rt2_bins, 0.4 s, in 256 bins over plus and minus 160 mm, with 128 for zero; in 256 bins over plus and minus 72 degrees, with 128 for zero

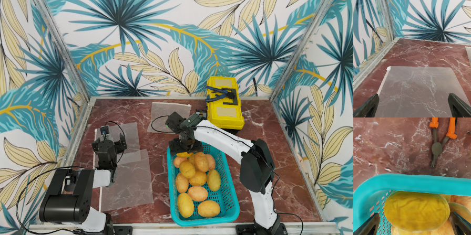R 313 -8 111, 14 4 -99, 18 -98 -1, 93. L 389 342 113, 92 25 -30, 26 -97 -1, 93. Camera -120 49 895, 63 -2 -78, -2 -100 2

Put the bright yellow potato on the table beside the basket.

0 129 128 120 128 128 128 0 128 128 128 128 128 128 0
